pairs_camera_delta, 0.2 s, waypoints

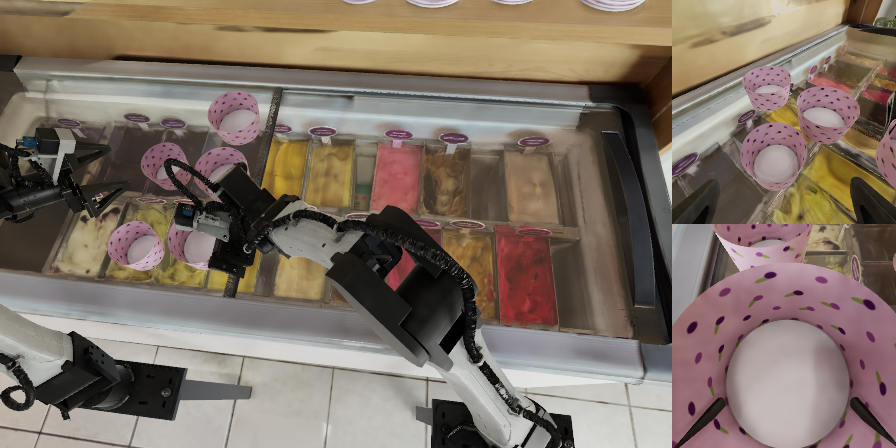R -220 38 739, -66 25 71, 11 -90 42, 88. L -409 -104 717, 79 -38 48, 57 74 -36, 93. Camera 730, -5 -40 -91

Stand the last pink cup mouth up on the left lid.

R: position x=-4 y=+1 z=+15 rotation rx=+1.6 ry=+0.4 rz=+1.0 grip=-1 | L: position x=+0 y=+0 z=+0 rotation rx=+0.1 ry=+0.0 rz=+0.0 grip=+1
